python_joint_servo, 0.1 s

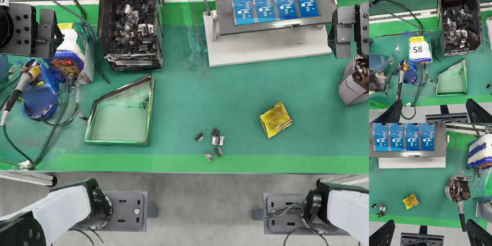R joints -6 74 87 -81 -4 -10, 261 -244 268, 37 3 -93, 9 -100 0, 95. L joints 13 75 91 -83 6 18, 261 274 289, 41 0 -91, -9 -100 -4, 87. Camera -4 2 712, 28 6 -96, 1 -100 -6
right.servo_j([-0.098, 1.286, 1.510, -1.422, -0.065, -0.180])
right.gripper.move(0.095)
left.servo_j([0.233, 1.301, 1.590, -1.450, 0.099, 0.307])
left.gripper.move(0.087)

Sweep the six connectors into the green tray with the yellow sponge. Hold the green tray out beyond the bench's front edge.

right.servo_j([-0.004, 1.259, 1.380, -1.370, -0.021, -0.167])
left.servo_j([0.227, 1.255, 1.504, -1.425, 0.136, 0.456])
left.gripper.move(0.085)
